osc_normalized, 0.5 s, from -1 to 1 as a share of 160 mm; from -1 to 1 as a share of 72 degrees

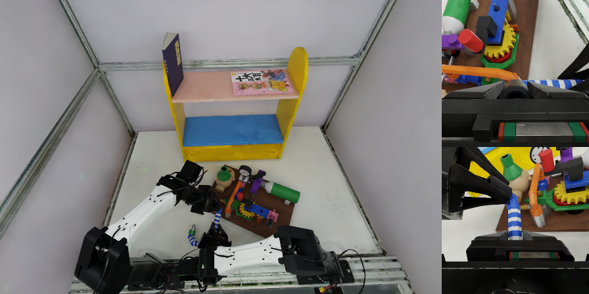R 146 87 106, 89 -4 -46, -23 -90 -36, 21. L 208 79 149, 0 -65 -76, -92 30 -26, 27. Camera -118 62 877, 65 -1 -76, -3 -100 -2

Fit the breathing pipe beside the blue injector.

[-0.081, -0.410, 0.146, 0.024, 0.010, 0.014, 0.85, 0.002, 0.002, 0.010, -0.002, 0.007, 0.001, 0.14]
